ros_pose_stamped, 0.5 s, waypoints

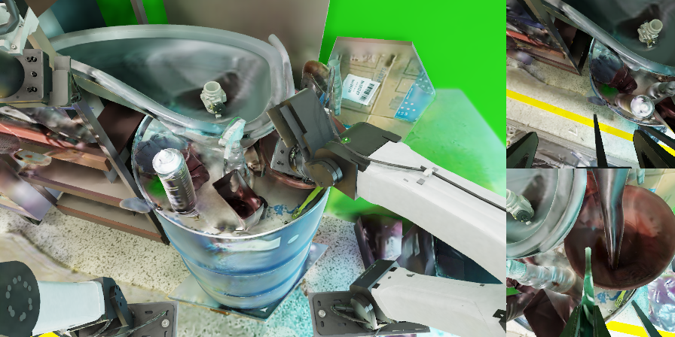R 264 -113 203, 62 4 -78, -23 -94 -24, 13. L 278 280 372, 50 1 -86, 0 -100 -1, 92. Camera -99 -15 715, 55 -3 -83, -6 -100 -1
right_pose: {position: {x: 0.2641, y: -0.1126, z: 0.2031}, orientation: {x: -0.931, y: 0.150, z: -0.323, w: 0.076}}
right_gripper: {position: 0.0127}
left_pose: {position: {x: 0.2776, y: 0.2795, z: 0.3721}, orientation: {x: -0.965, y: 0.000, z: -0.261, w: 0.007}}
left_gripper: {position: 0.0922}

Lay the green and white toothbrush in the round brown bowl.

right_pose: {position: {x: 0.3074, y: -0.1207, z: 0.1648}, orientation: {x: -0.954, y: 0.140, z: -0.253, w: 0.083}}
right_gripper: {position: 0.0000}
left_pose: {position: {x: 0.2777, y: 0.2794, z: 0.3723}, orientation: {x: -0.965, y: 0.001, z: -0.261, w: 0.006}}
